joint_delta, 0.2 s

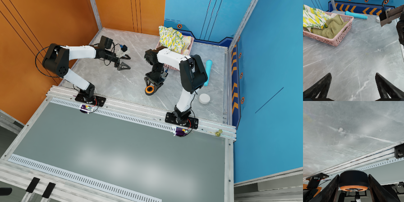R joints 50 87 66 -72 -18 80, 115 -86 106, -28 15 -95, -50 -87 1, 58. L joints -16 71 37 -13 45 37, 261 110 134, 28 -81 -52, -95 -32 -1, 89. Camera -461 -240 888, 52 14 -84, 26 -97 0

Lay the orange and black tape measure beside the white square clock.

R462529531497495521459 L434441455604411378501
